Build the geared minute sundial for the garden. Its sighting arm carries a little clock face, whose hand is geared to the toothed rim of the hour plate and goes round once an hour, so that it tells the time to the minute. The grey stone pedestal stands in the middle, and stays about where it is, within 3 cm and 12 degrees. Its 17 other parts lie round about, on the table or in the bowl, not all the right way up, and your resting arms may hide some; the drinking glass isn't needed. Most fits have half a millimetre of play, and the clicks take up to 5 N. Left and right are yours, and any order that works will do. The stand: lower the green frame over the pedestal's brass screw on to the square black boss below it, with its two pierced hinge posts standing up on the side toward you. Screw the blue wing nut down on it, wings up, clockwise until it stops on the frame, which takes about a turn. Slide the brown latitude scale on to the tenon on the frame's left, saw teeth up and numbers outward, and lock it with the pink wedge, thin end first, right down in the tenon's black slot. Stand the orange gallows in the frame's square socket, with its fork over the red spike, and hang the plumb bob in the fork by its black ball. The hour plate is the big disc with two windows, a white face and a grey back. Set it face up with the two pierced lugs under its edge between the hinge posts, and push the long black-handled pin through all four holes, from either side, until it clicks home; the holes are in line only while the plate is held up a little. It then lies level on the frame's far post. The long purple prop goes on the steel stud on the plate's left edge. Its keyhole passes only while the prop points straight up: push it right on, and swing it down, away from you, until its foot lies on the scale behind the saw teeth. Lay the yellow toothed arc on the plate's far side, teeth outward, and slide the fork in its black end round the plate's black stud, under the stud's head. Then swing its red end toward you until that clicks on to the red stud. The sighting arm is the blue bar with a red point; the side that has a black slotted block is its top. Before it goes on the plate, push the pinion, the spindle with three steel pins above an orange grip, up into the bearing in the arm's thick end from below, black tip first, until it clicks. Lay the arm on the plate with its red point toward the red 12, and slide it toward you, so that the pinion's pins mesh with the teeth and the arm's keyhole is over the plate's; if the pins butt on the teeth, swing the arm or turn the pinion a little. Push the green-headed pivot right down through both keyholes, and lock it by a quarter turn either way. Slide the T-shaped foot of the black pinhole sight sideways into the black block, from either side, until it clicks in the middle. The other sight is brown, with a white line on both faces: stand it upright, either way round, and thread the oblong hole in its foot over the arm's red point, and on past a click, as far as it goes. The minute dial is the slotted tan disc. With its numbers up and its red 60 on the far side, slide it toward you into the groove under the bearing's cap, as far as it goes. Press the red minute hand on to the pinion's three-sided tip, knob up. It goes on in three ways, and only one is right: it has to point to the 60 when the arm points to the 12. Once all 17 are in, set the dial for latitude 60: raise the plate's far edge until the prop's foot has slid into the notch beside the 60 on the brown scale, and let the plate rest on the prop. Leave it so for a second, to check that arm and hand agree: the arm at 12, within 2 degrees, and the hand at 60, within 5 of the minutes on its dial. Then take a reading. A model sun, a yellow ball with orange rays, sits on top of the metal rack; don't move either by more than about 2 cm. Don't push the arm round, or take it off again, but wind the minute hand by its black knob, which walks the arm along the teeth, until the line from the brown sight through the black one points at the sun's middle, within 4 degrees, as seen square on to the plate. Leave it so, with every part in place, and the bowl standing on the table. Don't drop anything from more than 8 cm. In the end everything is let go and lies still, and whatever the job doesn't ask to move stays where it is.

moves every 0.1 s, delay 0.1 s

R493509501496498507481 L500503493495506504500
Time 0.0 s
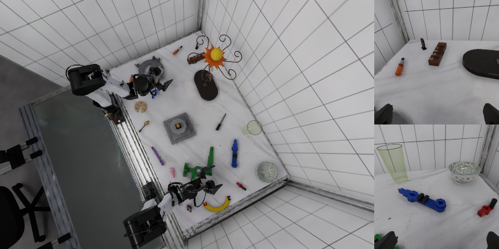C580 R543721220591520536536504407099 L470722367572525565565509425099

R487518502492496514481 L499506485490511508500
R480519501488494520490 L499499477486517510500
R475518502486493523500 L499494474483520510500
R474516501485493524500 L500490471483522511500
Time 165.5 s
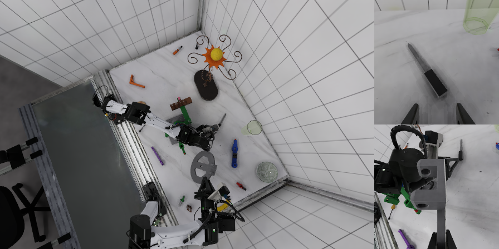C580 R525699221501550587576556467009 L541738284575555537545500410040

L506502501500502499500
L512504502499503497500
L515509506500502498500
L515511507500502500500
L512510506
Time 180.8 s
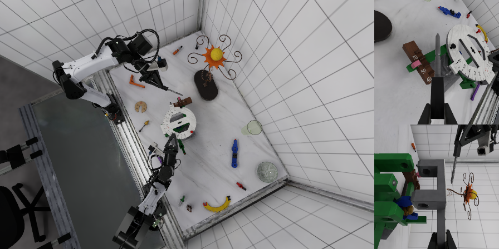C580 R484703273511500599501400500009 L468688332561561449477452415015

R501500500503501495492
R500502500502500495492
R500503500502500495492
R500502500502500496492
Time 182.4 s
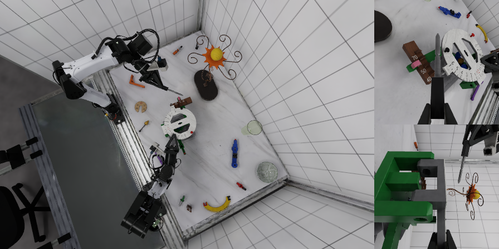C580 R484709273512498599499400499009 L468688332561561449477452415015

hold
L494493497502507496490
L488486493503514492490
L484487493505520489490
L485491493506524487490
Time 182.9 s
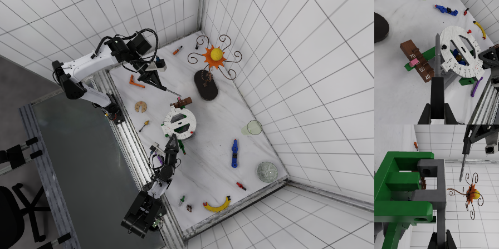C580 R484709273512498599499400499009 L465686331560559446468456416015

L485505492505525489490
L483516491504525491490
L483519491504524491490
L482520490504524490490
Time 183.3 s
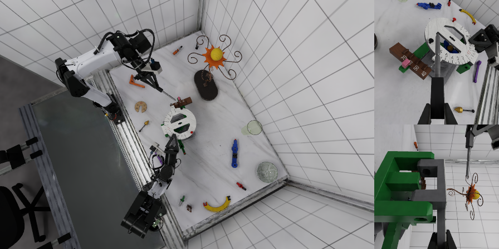C580 R484709273512498599499400498009 L461689330552558437445467423015

L482525490504524491490
L482529490504524492490
L484532488504525492490
L484534486505525492490
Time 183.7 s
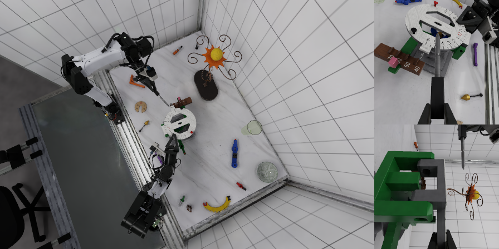C580 R484709273512498599498400498009 L457696328544557430426479437015

L488538485506524491490
L490539485506522492490
L495533488505518494490
L498528488503513497490
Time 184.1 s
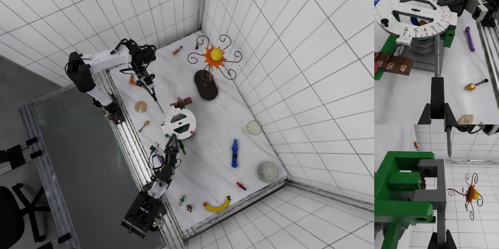C580 R484709273512498599498400498009 L455706325535557425413491452015

L500523487502509499490
L499521485500507502490
L499518487499505503490
L499514490499504503490
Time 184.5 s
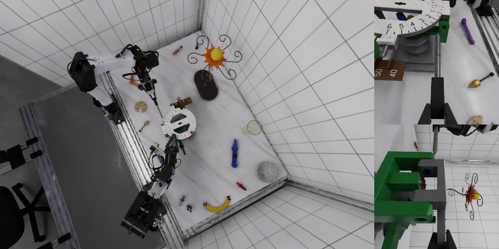C580 R484709273512498599498400498009 L455711321532557424409496459015

L499508489497501505490
L499502486495500507490
L497502486494499508490
L495501486494499508490
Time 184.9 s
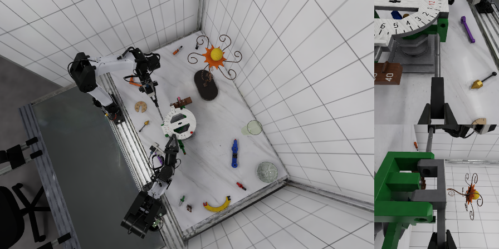C580 R484709273512498599498400498009 L456713319531557424408496460015

L495501489494499507490
L496499491495499506490
L497498493496500504490
L497498493496500504490
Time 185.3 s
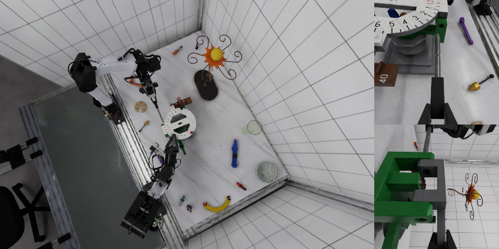C580 R484709273512498599498400498009 L456714318530557423409493459015

L497497493496500504490
L497498492496500504490
L497497493496500504490
L497498493496500504490
L497497493496500504490
L497498493496500504490
L497497493496500504490
L497498493496500504490
L497497493496500504490
L497497493496500504490
L497497493496500504490
L497498493496500504490
L497497493496500504490
L496498493496500504490
L496498494496500504490
L496498494496500504490
L496498494496500504490
L496498494497500504490
L496498494497500504490
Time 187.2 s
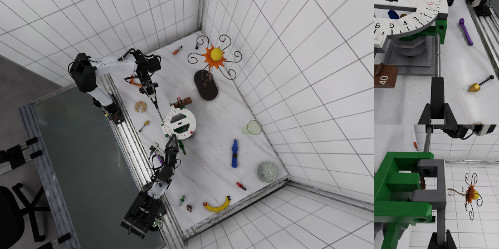C580 R484709273512498599498400498009 L456713318530556423409493460015

L496499495497500504490
L497499496497499504490
L497499496497499504490
L497499496497499504490
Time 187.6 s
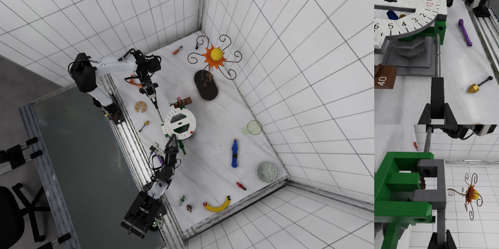C580 R484709273512498599498400498009 L456713317529556423409492460015

L497499496498500503490
L497499496498500503490
L497499496498500503490
L497499496498500503490
L497499497498500503490
L497499497498500503490
L497499497498500503490
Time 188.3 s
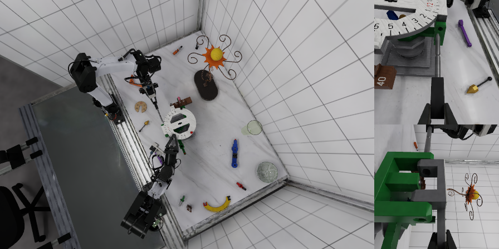C580 R484709273512498599498400498009 L455713317529556422409491459015

L498499497
L498500498
L498500498
L498500498
L498500498
L498500498
L498500498
L498500498
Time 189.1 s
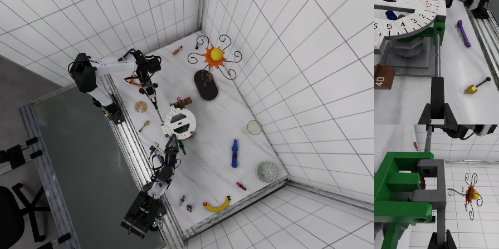C580 R484709273512498599498400498009 L455713317529556422409490460015

hold
hold
hold
hold
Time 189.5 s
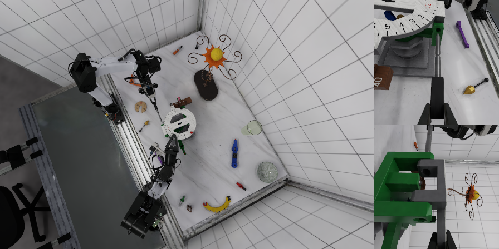C580 R484709273512498599498400498009 L455713317528556422409489460015

hold
L503500500500500498490
L505500499501500497490
L506501499501500497490
L506501498501500497490
L505501499501499497490
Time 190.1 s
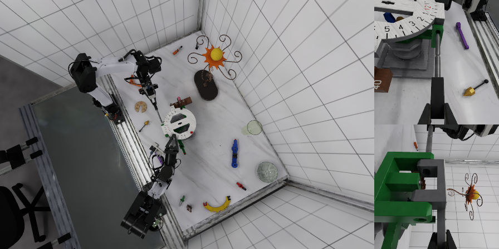C580 R484709273512498599498400498009 L455713316528555421409489460015

L505501498501499497490
L505500499501499497490
L505499499502500496490
L505498499502500496490
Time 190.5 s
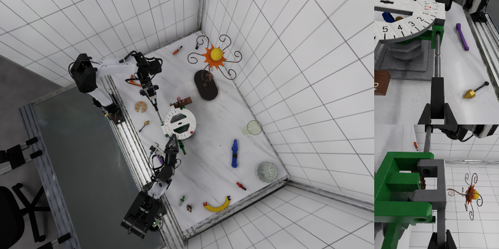C580 R484709273512498599498400498009 L456714314528554421409487460015

L505498499502500496490
L505498499502500496490
L505497499502499496490
L505497499502499496490
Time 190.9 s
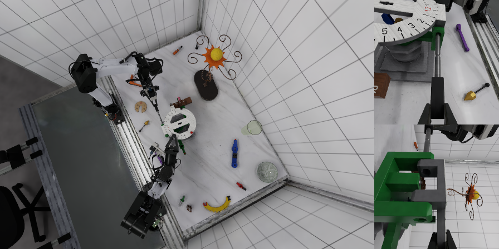C580 R484709273512498599498400498009 L456714313527554420409487460015

L506497499503499496490
L507498498503499495490
L509498497503499495490
L509498497503499495490
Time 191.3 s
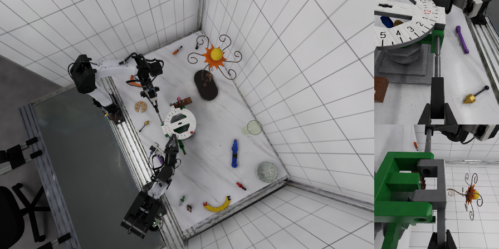C580 R484709273512498599498400498009 L457714312528554420410486460015

L509498497503499495490
L509498497503499495490
L509498497504499495490
L510498497504499495490
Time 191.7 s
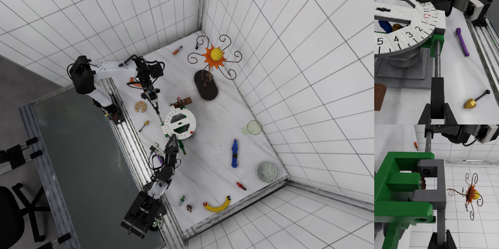C580 R484709273512498599498400499009 L458714309527553420410486460015

L510498497504499495490
L509498498503499495490
L509498498503499494490
L509498497504499494490
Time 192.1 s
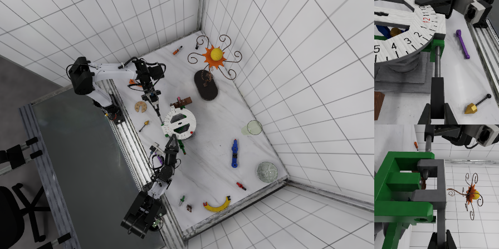C580 R484709273512498599498400499009 L459714307527553420410486460015

L510498497504499494490
L510497497504499495490
L510497497504499495490
L509497497504499495490
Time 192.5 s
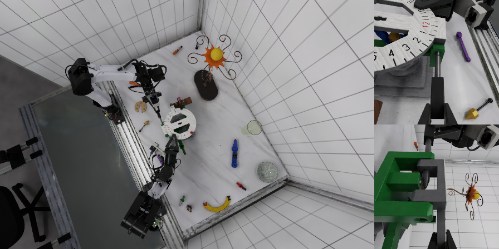C580 R484709273512498599498400499009 L460713304527553420410486460015

L510498497504499494490
L510498497504499494490
L510498497504500494490
L510497497504500494490
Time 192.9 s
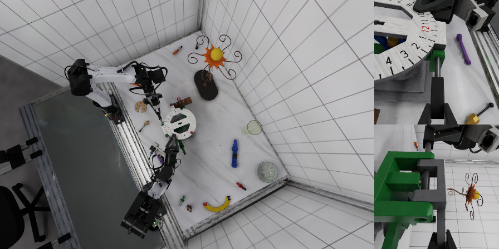C580 R484709273512498599498400499009 L461713302527553420410486460015

L510497497504499494490
L509497497504499494490
L510498496505499494490
L511499494505499495490
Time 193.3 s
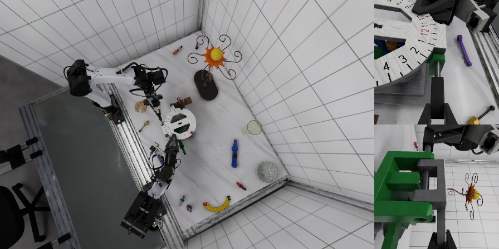C580 R484709273512498599498400499009 L461713301528554421410486459015

L512500494504500495490
L500500500500500500490
L500500500
L499500502
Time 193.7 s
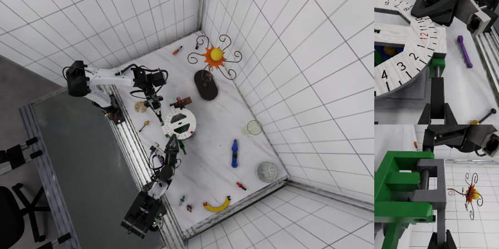C580 R484709273512498599498400499009 L462713299528554421410487459015

hold
hold
R500500500500500500514 L499500502500500500514
R500500500500500500512 L499500502500500500512
R500500500500500501509 L499500501500500500510
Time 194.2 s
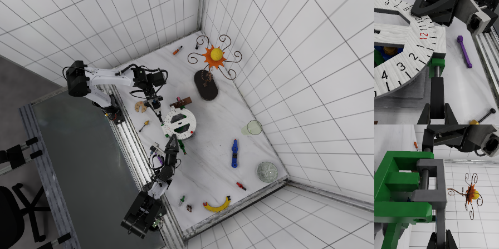C580 R484708273512497599498400497021 L461713298527554420410485459026

R500504500 L503500503
R500506500497500502500 L504501503502500497500
R500506500497500502500 L504500503502500497500
R498508487496499503500 L502492514502500496500
R495511474495497503500 L499484525502500495500
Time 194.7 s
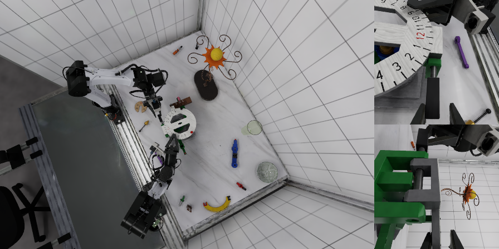C580 R484707273512496599497400496020 L461713299526554420410484460026

R498506473492498507500 L503485524503500494500
R501502481490498510500 L507490516503500493500
R504491493490499514500 L506497507503502495500
R507489498488499517500 L506499505503501496500
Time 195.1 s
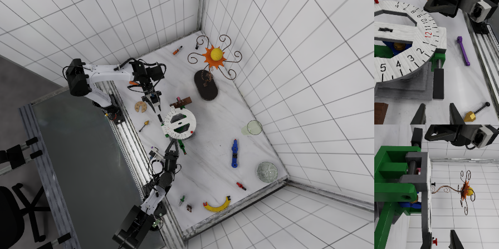C580 R485700266512495599498400495020 L460709304529553421411485458026

R511494502485500521500 L507499505503501495474
R513498503483500525500 L508498505503501494474
R510510503483500523500 L508497505503501494491
R510508502483500525500 L506505506502501494500
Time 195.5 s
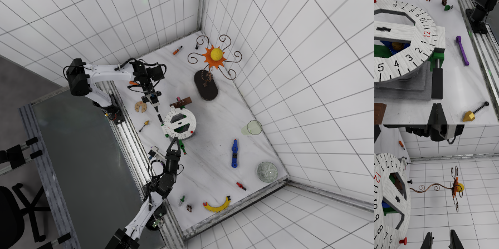C580 R489686268513498599509400497020 L460709304528553420410485458000

R511503502484500526500 L504514508501500494500
R512495501487501525500 L503519509501500495500
R515490501487501527500 L501516502502500498500
R518494502486501531500 L502508494503501499500
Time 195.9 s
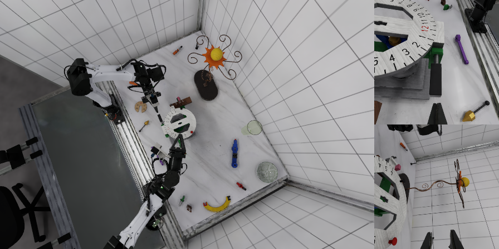C580 R494678270514507599526403503020 L459713304528552419410483459000

R513505501487501526500 L504502495504501498500
R511508499486500528500 L504501498504501497500
R510509497485500531500 L505499503504500496500
R515499496486501533500 L505499504505500495500
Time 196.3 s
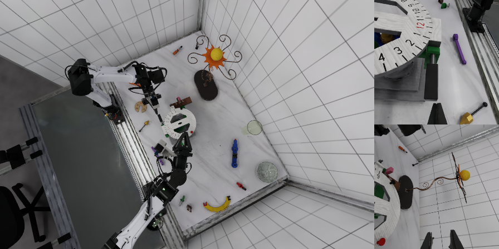C580 R500671271514515598544410508020 L459714302526552418410481460000

R514497494487502534500 L505500504505500495500
R510506491486501536500 L505500504505500495500
R508512490486501537500 L505499504505500495500
R506517487486500538500 L505500504505500495500
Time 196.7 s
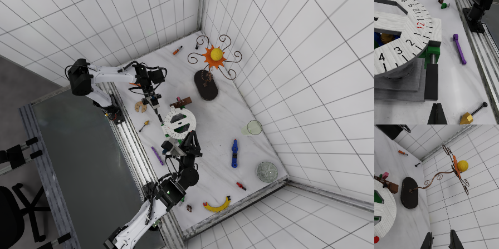C580 R508662271513523596564423510020 L459714302526552419410481460000

R503519485486500538500 L505500504505500495500
R501520483486500538500 L505499504505500495500
R499519482487500538500 L505499504505500495500
R497521479488500537500 L505500504505500495500
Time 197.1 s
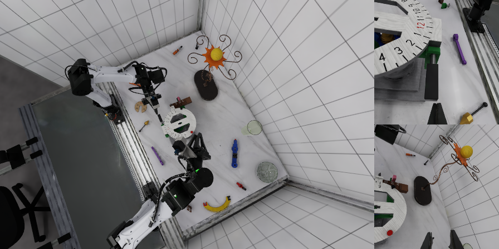C580 R513660267508533594582444512020 L459714302526552419410481460000

R496523477488500538500 L505500504505500495500
R493528474489500538500 L505500504505500495500
R492529473490500538500 L505499504505500495500
R489533470490499536500 L505500504505500495500
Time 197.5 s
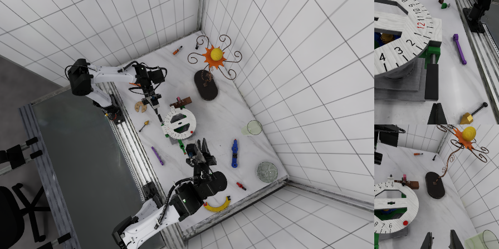C580 R517664261502541591594468512020 L459714302526552419410482460000

R488534469491499534500 L504500504504500496500
R486538469492498533500 L503501503504500497500
R483542469493498532500 L503501503504500497500
R482539474494498529500 L503501503504500497500
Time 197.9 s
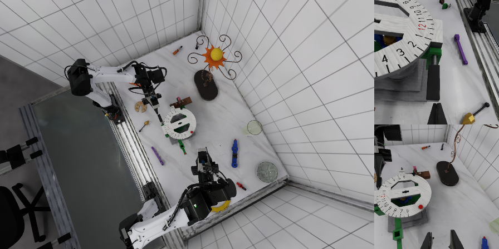C580 R519672252495548588599492510020 L459714302527552419410483460000

R482542475495498527500 L503501503504500497500
R483541476495498524500 L503501503504500497500
R484539477496499522500 L503501503504500497500
R484533480497499519500 L502501503503500498500
